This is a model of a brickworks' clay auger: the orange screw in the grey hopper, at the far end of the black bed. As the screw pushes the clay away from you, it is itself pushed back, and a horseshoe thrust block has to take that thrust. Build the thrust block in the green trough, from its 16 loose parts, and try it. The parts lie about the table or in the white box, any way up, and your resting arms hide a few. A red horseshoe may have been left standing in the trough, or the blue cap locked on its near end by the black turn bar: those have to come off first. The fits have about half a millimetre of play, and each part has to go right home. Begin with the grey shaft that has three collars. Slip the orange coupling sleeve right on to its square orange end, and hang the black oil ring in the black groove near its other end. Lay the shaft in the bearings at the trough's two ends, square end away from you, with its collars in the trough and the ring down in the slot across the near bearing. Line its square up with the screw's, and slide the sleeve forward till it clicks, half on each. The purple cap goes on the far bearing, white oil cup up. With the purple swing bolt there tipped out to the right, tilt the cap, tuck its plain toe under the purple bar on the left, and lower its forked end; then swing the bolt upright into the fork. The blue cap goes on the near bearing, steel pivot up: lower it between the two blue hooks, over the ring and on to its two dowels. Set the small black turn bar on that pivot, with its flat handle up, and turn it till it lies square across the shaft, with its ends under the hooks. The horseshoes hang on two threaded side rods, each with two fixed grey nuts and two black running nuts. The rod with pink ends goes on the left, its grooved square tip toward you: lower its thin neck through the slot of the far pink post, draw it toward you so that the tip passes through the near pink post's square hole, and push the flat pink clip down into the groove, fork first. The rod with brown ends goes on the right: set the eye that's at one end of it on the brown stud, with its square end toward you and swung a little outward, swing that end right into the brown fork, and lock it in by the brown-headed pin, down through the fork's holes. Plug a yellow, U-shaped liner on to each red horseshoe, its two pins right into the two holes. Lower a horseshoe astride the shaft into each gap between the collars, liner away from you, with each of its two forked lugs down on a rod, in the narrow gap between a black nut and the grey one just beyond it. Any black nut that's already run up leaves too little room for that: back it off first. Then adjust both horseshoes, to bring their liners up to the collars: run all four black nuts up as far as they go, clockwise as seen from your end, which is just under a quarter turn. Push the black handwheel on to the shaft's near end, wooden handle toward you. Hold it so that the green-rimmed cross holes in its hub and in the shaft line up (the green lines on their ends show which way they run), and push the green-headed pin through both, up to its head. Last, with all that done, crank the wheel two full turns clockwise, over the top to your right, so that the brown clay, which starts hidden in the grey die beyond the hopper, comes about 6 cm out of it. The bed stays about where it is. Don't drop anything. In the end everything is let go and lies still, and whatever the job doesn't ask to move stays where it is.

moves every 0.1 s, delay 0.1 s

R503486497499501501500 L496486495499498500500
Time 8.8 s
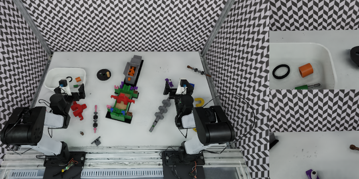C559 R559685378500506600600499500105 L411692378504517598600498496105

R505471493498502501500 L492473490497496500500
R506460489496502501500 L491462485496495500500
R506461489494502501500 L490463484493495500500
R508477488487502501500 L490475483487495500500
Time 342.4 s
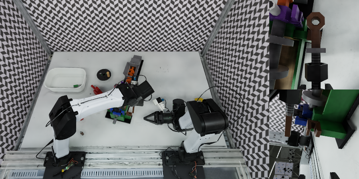C559 R511703328401512502512596526025 L499692354505586550600498493020

L503515498498498500490
L502514500
L502513500
L502513499
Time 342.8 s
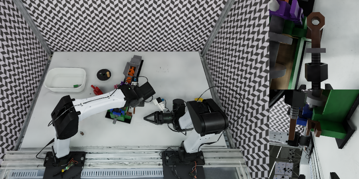C559 R511703328401512502512596526025 L500693354505586551600497494020

L502512498
L502512498
L502512497
L502512497
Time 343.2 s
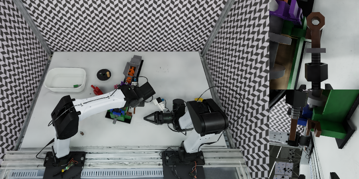C559 R511703328401512502512596526025 L500693354506586551600497494020

L501511498
L501509499
L501507498
L501503498
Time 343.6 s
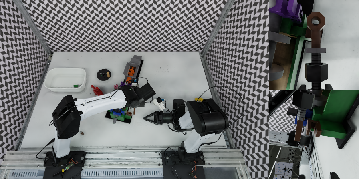C559 R511703328401512502512596526025 L500696354504587550600498494020

hold
hold
hold
L499501499
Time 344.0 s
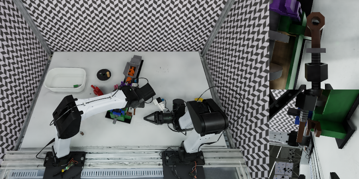C559 R511703328401512502512596526025 L500697354505587549600498494020

L499502498499500501490
L498503497
L497503497
L497503497
L498502498
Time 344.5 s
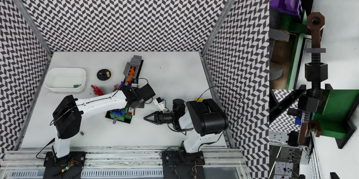C559 R511703328401512502512596526025 L499698353504587548600499494020

hold
L500498499
L500498499
L500498499
L500498499
L500498499
L500498499
L500498499
L500498499
L500498499
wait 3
L499498500
L499498501
L500498500
L500498501
L500498501
L500498501
L500498501
L500498501
L500498501
L500498501
L500500501
L500502501
L500504501
L500506501
L500507501
L501508501
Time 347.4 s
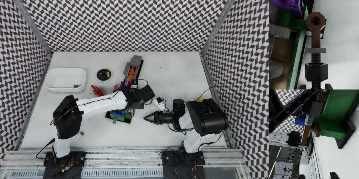C559 R511703328401512502512596526025 L499699352503588548600499494020

L501508501
L500509501
L501508501
L500507501
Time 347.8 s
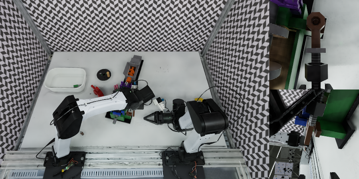C559 R511703328401512502512596526025 L499700352504587548600499494020

L500505501
L500505501
L501505501
L500505501
L500505501
L500504501
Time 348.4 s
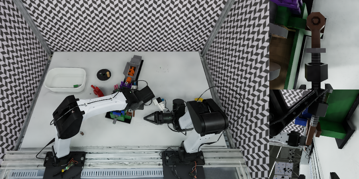C559 R511703328401512502512596526025 L499701352504587548600499494020

L501503501
L500503501
L500502500
L501502500
L501502500
L500502501
L500502501
L501502500
L501502500
L501502500
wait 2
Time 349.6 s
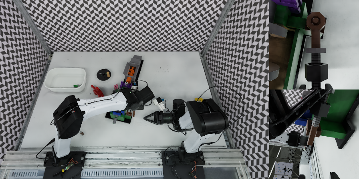C559 R511703328401512502512596526025 L499702352504587548600499494020

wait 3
L500499500500501500490
L499499500500502500490
L499499500500503501490
L499499500500504500490
L499499499500504500490
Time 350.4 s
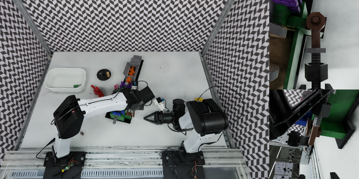C559 R511703328401512502512596526025 L499702352503587548600500493020

L499499499500504500490
L499499499499505499490
L499499499499505499490
L499499499499505498490
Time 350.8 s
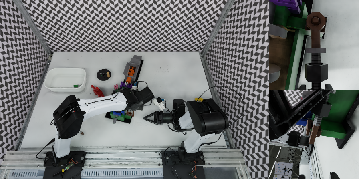C559 R511703328401512502512596526025 L498702353503587549600501491020

L499499499499505498490
L499499499499505498490
L499498499498505498490
L499498499498504498490
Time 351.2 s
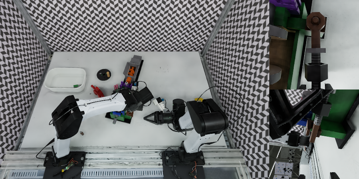C559 R511703328401512502512596526025 L498702353504587550599502488020

L500498499498503498490
L500498499498503498490
L500498499498503498490
L500498499498503498490
L500498499498503497490
L500498499498503497490
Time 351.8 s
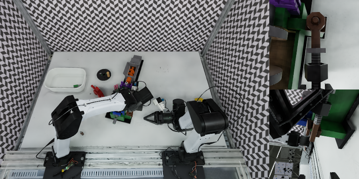C559 R511703328401512502512596526025 L498702353504587549599502487020

L500498499498502497490
L501498499498502498490
hold
hold
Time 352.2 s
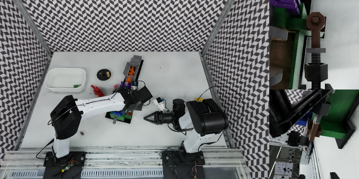C559 R511703328401512502512596526025 L498702353506587548599501486020

hold
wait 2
L500499500500502499490
hold
L499499500500503499490
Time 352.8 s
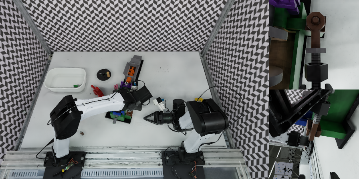C559 R511703328401512502512596526025 L497702353507587548599501485020

L499499500500503499490
L499499500500503499490
L499499500500503499490
L499499500500503499490
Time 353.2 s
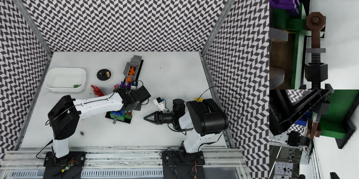C559 R511703328401512502512596526025 L497702353508587548598501482020

L499499500500503499490
L499499500500503499490
L499499500500503500490
L499499500500503500490
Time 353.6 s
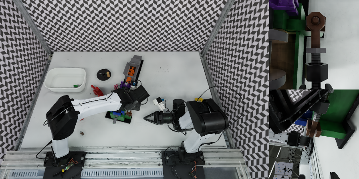C559 R511703328401512502512596526025 L496702353510587548598500479020

L499499500500503500490
L499499500500503499490
L499499500500503499490
L499499500500503499490
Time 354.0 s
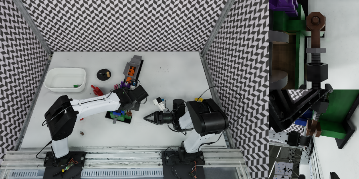C559 R511703328401512502512596526025 L496702353511587547597500476020

L499499500500503500490
hold
hold
hold
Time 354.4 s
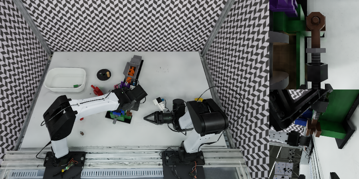C559 R511703328401512502512596526025 L495702353513587547597500474021

hold
L500499500500501500516
L500499500500501500516
L500498500500501500514
L499498499
L498498499
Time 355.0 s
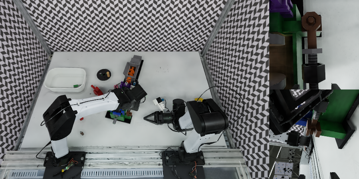C559 R511703328401512502512596526025 L496702353514588546596499471035

L498498500
L498498500
L498498500
L498498500
L498498500
L499498500
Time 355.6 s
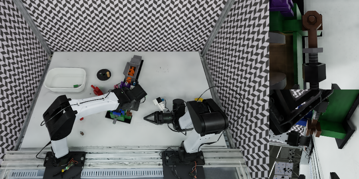C559 R511703328401512502512596526025 L496702353514588545596499472035

L499497501
L499497501
L500497501
L501497501
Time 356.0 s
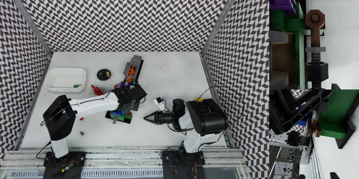C559 R511703328401512502512596526025 L495702353513588546596500473035

L501498501
L501498501
L501498501
L501498500
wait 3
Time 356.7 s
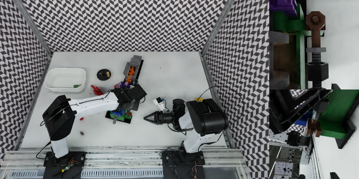C559 R511703328401512502512596526025 L495702353513588546596500473035

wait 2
L499485497
L498471494501500499500
L493458489500503501500
L488452485499505503500
L478456479496511509500
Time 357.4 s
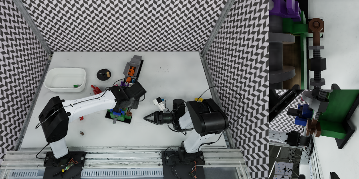C559 R511703328401512502512596526025 L494690352515587548596498472035

L469463474493517515500
L464473470490522519500
L463479468488524520500
L463485468488525521500
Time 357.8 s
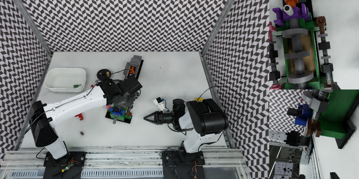C559 R511703328401512502512596526025 L485675345512590542589509455035

L463489469487525521500
L464492471487525521500
L465494472487525520500
L465496472487526519500
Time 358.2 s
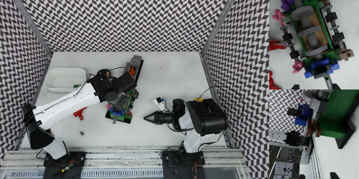C559 R511703328401512502512596526025 L477670339504594533576519438035

L465497473487526519500
L468500475489526518500
L471502477490526518500
L475507480492527517500
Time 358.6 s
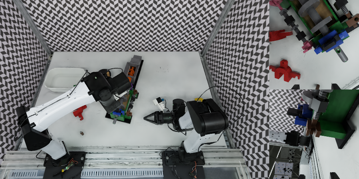C559 R511703328401512502512596526025 L468668333496596527556524421035

L477511482493528517500
L476517482493528518500
L476519482493529518500
L474522481493528519500
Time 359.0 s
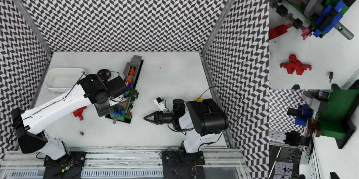C559 R511703328401512502512596526025 L462670329489596524531527409035

L471524480493527520500
L469526479492526521500
L467527479491524521500
L465528479490522521500
